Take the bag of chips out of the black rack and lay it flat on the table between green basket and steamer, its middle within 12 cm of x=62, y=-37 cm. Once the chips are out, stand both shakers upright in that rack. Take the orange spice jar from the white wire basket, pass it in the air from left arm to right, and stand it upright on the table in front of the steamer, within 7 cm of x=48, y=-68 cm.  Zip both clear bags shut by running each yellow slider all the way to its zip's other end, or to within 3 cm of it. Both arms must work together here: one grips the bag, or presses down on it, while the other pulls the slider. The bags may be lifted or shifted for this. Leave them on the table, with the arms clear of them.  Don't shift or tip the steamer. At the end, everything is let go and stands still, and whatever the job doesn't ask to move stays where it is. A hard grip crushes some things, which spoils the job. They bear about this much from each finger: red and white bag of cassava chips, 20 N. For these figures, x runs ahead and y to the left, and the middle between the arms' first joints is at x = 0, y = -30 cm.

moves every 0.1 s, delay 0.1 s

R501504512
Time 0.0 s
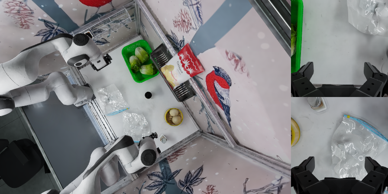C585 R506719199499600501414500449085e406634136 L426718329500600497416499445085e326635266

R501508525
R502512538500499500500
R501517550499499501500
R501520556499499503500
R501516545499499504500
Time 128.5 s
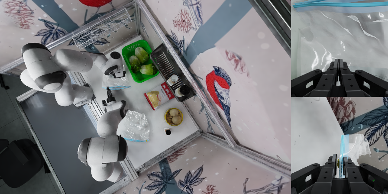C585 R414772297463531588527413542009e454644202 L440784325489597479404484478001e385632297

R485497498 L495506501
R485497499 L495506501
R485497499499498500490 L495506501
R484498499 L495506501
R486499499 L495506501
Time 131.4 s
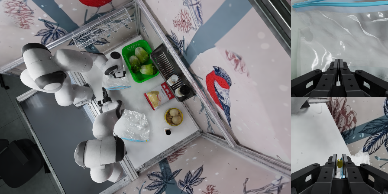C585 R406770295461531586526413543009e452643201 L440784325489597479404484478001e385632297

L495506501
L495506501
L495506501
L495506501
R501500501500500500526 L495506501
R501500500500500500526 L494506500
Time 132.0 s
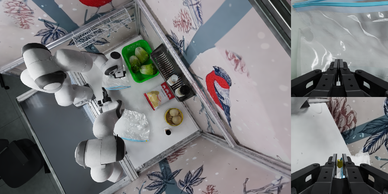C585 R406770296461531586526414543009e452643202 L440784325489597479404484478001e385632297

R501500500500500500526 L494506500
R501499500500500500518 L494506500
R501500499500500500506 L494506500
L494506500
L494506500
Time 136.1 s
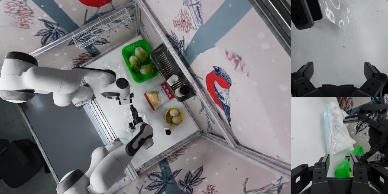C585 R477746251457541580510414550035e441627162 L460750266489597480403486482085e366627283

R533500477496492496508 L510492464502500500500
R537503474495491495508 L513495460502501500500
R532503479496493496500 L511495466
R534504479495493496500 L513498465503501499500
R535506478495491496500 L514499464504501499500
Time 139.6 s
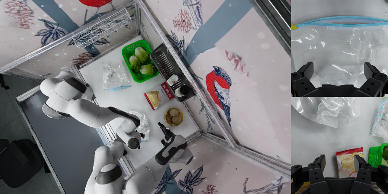C585 R533752216453570554465429561049e469634162 L484766196499600499401499513085e404645262

R503498493499496499500 L500491506
R503498494499497500500 L497494505
R503499496 L497496504
R502500498 L497498503
L496500502
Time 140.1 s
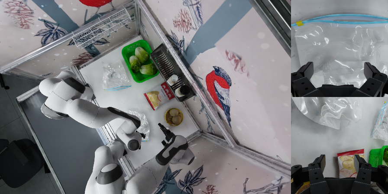C585 R534752214452571552463430561049e470634162 L485764197500600500401500512085e404644262

L496502502
L497502501
hold
hold
L502499499
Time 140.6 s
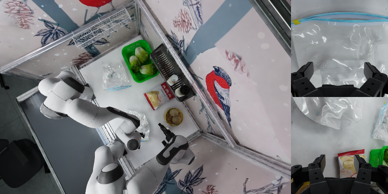C585 R534752214451571552463430561049e470634162 L484764198499600501401499512085e403644263

L502499499
hold
hold
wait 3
L500513499
L500525499500499500500
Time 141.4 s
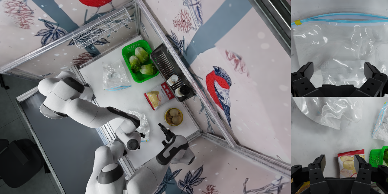C585 R534752214451571551463430561049e470634162 L484764198500600500401500512085e403644262

L501538498500498500500
L502549497
L503551495
L504549493
L505539493
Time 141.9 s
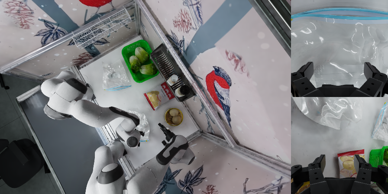C585 R534752214451571551463430561049e470634162 L483776199500600500401500510085e406647261

L506530493
L507523493
L508520493
L508520493
L508522493
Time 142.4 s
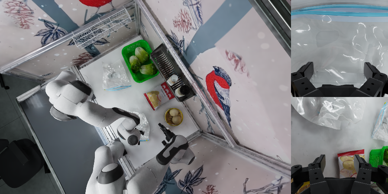C585 R534752214451571551463430561049e470634162 L482783199500600500401500510085e410651260

L508523493
L507524493
L505521504500495500500
L502520515500490501500
L498519529500485501500
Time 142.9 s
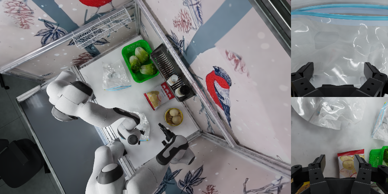C585 R534752214451571551462430561049e470634162 L484785199502600499400502507085e410651260

L492518541501482502500
L487515549501481503500
L483512554501480503500
L481510554500479503500
L480508553499478503500
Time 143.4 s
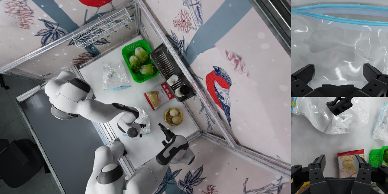C585 R534752214451571551462430561049e470634163 L483788215503600501401503485085e409648263

R492508506500500500492 L479507551499478503500
R484517512500500500492 L480506550499479503500
R476526519500500500492 L482505544499481503500
R471532525 L483505538499483503500
R470534530 L485505533499484502500
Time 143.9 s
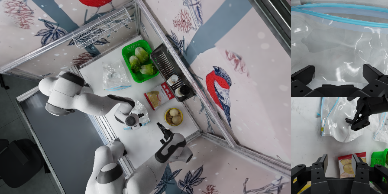C585 R528757217450572549462431562041e470634164 L478788232502600501408502461085e405644268

R479525523502502499500 L488505521499489502500
R481526523503502499494 L489506518499490502500
R482527523503502499494 L490506517499491503500
R480530525503502500494 L491506518499491503500
R483527522503502500500 L492506515499492502500
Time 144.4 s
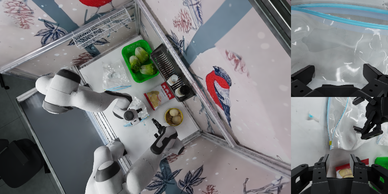C585 R519765224451572549461432562035e470635167 L476788240502600501413502450085e403642270

R485527521503502500494 L493506512499494502500
R488524519503502500494 L494506508499495502500
R490522517503502500494 L494505506499496502500
R492519516503502500500 L495505505499497502500
R493517514503502500500 L495505504499497502500
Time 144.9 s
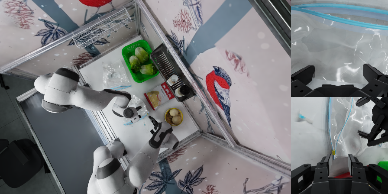C585 R513772229451572548461432562029e471636169 L475788243502600501416502447085e402641271

R495515513503502500500 L495506504499497502500
R496514512503502500500 L495506503499497502500
R497514512503502500500 L496506503499497502500
R497514512503502500500 L496506503499497502500
R497514512503502500500 L496506503499497502500
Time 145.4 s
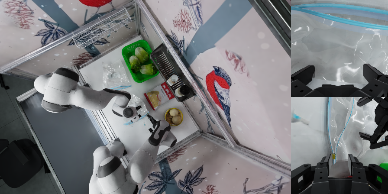C585 R510775231451572549461432562029e472637171 L475788244502600501416503445085e402641271

R498512510503502500500 L496506503499498502500
R499510509503502500500 L496505503499498503500
R501508507503502499500 L496505502
R502507507502503499500 L496505502
R502507507502503499500 L497505501
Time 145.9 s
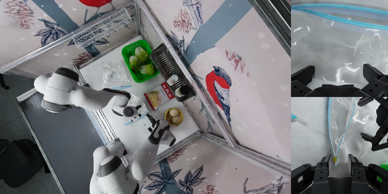C585 R509776232451572549461431562029e473637171 L474788244501600501418501443085e402641272

R501506507502502500500 L497504500
R500506506 L498504499
R501505504 L499504499
R502504502 L500503498
R503501502 L501503497
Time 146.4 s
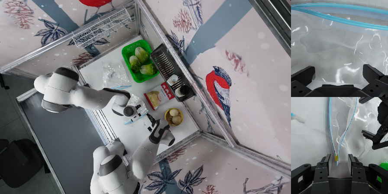C585 R509778233451571551462431561029e474638172 L473789245500600501418500443085e402641272

R503499502 L501502497
R504498502 L502502497
R503498501 L502502497
L502502498
L503502498
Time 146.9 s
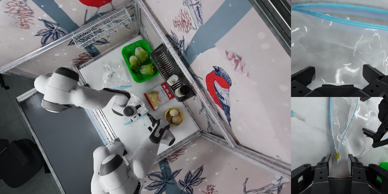C585 R510778234452571551462431561029e474638172 L473789245499600501417500444085e402641272

L503501498
L503501498
L503500499
L503500499
L503499499
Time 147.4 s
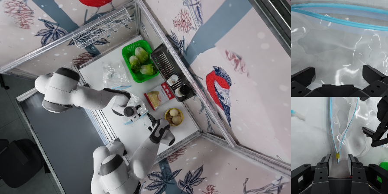C585 R510778234452571551462431561029e475638172 L473790244499600501417499444085e402641272

L503499500
L503499500
L502499500
hold
hold
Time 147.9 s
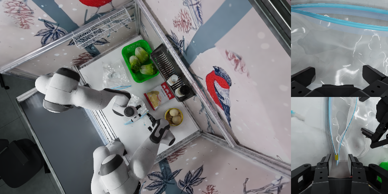C585 R510778234452571551462430561029e475639173 L474790244499600500417500444085e403641272

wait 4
R497509505501502500494
R494519511502504501494
R491525516502504501494
R487530518
R488527517
R491521515
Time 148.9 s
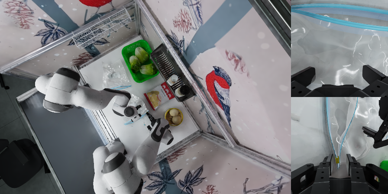C585 R506784237451569554467428561023e478641174 L474790244499600500417500444085e403641272

R496513511
R500507508501501497500
R502504505501501497500
R502503504501501497500
R502503504500500497500
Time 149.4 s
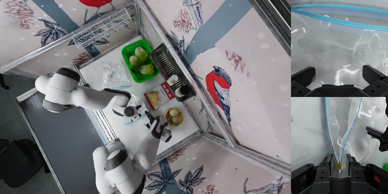C585 R505787239451569554467428562023e480643176 L474790244499600500417500444085e403641272

R501503504500500497500
R500502503500500498476
R499502502500500498476
R499502501500500499477
R498501500500500500491
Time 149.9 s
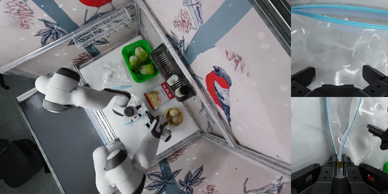C585 R506787240453570554466429562008e480643177 L474789244500600500417500444085e403641272

R498501499500500500492
R498501499500500500492
R498501499
R498501499
R498500499
R498500498
R497496498505499503492 L499502500
R495491498510499505492 L499504500
R492487497513499507492 L499507500
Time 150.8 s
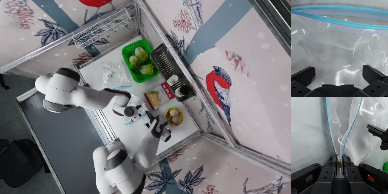C585 R505787241453568556465428560008e481643176 L474789244500600500417500444085e403641272

R491484495514500509492 L499509500
R489483492514501509492 L499509500
R487481492514501509492 L499509500
R484479491513501508492 L498509501
R482477491512501508492 L498510501
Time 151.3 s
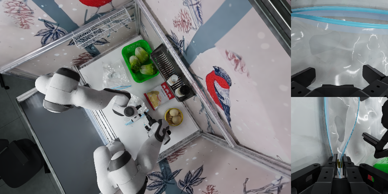C585 R501786238448558563471419550008e483644174 L474789244500600500418500443085e403641272

R480477490511500507491 L498510501
R478476490510500507491 L498510501
R475476489509501506491 L498510501
R473476488508501505491 L498510501
R470475487507501504491 L498510501
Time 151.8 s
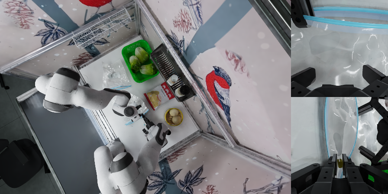C585 R493786233446551567474414545009e484644172 L474789244500600500418500443085e403641272

R469475486507501504491 L498509501
R467475486506501504491 L499509501
R466476486506501503491 L499509500
R466477485506501503491 L499509500
R467478484505501503491 L499509500
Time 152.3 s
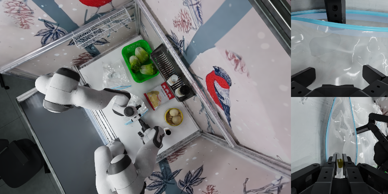C585 R483785228445549568476413543009e481642170 L474790244500600500418500443085e403641272

R468480484505501503491 L500508500
R468481484505501502491 L500508500
R469483485505501502491 L500508500
R469485486504500502491 L500508500
R469487486504500502491 L500507500
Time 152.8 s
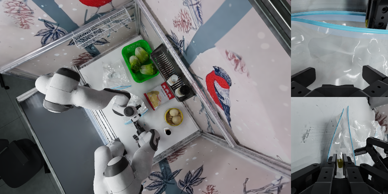C585 R472785222444548568477412542009e478640169 L474790244500600500418500443085e403642272

R471488486504501501491 L500507500
R474489486504501501491 L500506500
R476491487503501501491 L500505500
R479492488 L499505500
R481493490 L499505500
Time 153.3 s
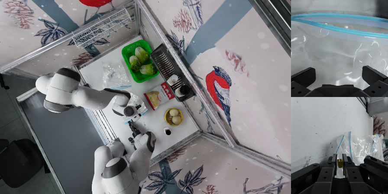C585 R463785217444546569477412541009e477638168 L474790244500600500418500443085e403642271

R486493492 L499505500
R487494493 L499505500
R489494494 L499506500
R489495494 L499506500
R489495494 L499506500
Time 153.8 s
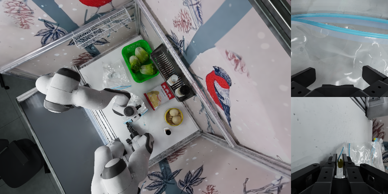C585 R459785215444546569477411540009e476638167 L474790244500600500418500443085e403642271

R489495493 L499506500
R488496493 L499506500
R490496494 L499506500
R493496496 L499506500
R495496497 L499506500
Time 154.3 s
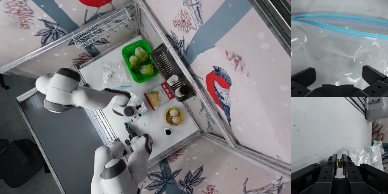C585 R456785213444545569478411540009e476638167 L474790244501600500418500443085e403642271

R497496498 L498506500
R498496498 L498506500
R498496498 L498506500
R498496498 L498506500
R499496499 L498506500
R499496499 L498506500
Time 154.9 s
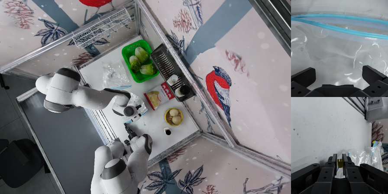C585 R456784213444545570478411540009e476638167 L474790244501600500418500443085e403642271

R499496499 L498506500
R499497499 L498506501
R500497499 L499506501
R500497500 L499506502
R500497500 L499506502
R500497500 L499506502
R500498501 L499506502
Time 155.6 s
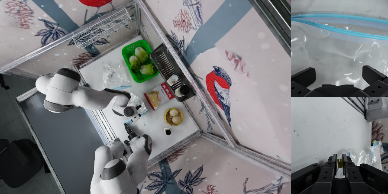C585 R456784212445545570478411540009e475637167 L474790244501600500418500443085e403642271

R499498501 L499505502
R499498501 L499505502
R499498501 L499505502
L499505502
L500505502
L500505502
R499499501501499500525 L500505502
R500499500501499500525 L499505502
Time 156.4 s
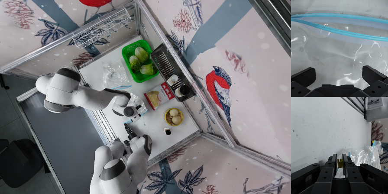C585 R456784213445545570478411540009e475637166 L474791244500600500418500443085e403642271

R500500500501499500525 L499505502
R502503498499500499517 L500504501
R505506497497501499505
R506506497497501499500
R505506498497501499500
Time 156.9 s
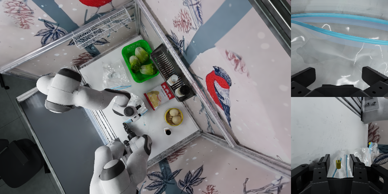C585 R454782213443543570478410537034e474637166 L474792244500600500418500443085e404642271

R505505499
R504503500
R503502501
R502501502
R502501502
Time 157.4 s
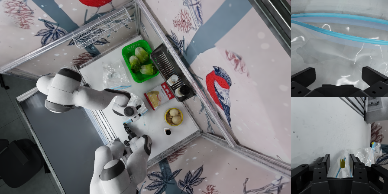C585 R455784212444545570477411539034e474637166 L474792244500600500418500443085e404642271

R514495498 L501487501
R526490493 L501473501
R543478487 L500450501
R554465483 L499427502
R557450484501501501517 L496408505
R540459490501500500517 L494419505
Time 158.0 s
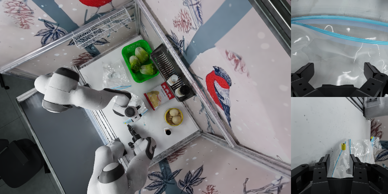C585 R470777208445545570478411540035e469634162 L475783245498600502418500443085e399639273

R535452492501499500517 L489415507
R531448494500498500522 L483416511497501499500
R535440493500498501517 L477413516497502499500
R527453494500498501533 L478430513497502499500
R530451492500498501521 L476427514497502499500
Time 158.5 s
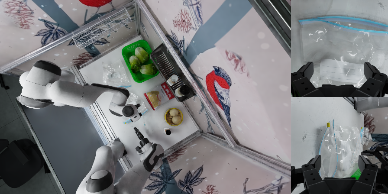C585 R486759206446545571478411540068e457629157 L475758249499600503418501443085e382631277

R531449491500498501516 L474425515497502499500
R522462492500498502505 L476440511497502500500
R514476494 L480455506497502499500
R502490496 L483471502497502499500
R494498498500497502500 L484483499497502500500
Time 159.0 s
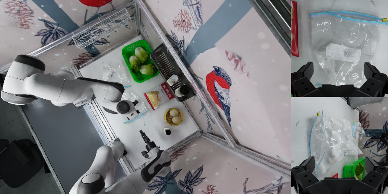C585 R495746204447546571477411540084e449627155 L472742253500600502418502442085e369627280

R492500498500497502500 L485488498497502500500
R493500498500497502500 L486488498497502500500
R494500499 L488486499
R496501500 L491485500
R498501500 L495487500
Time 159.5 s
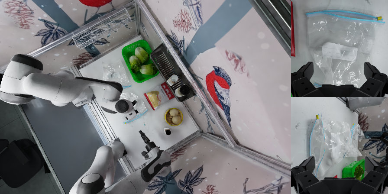C585 R494746203445545570477411539084e449627155 L469742253499600500417499444085e367627281

L498491500
L500496499
L502501499
L503504499
L503504499
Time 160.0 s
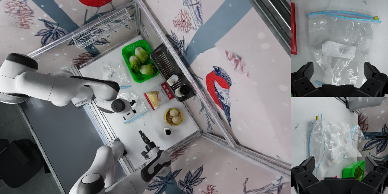C585 R493746203444545570478411539084e449627155 L468738253501600500417500444085e362626281

L503504499
L504503499
L504503499
L504503499
L504503499
L504502499
L504501499
L504500499
L504499499
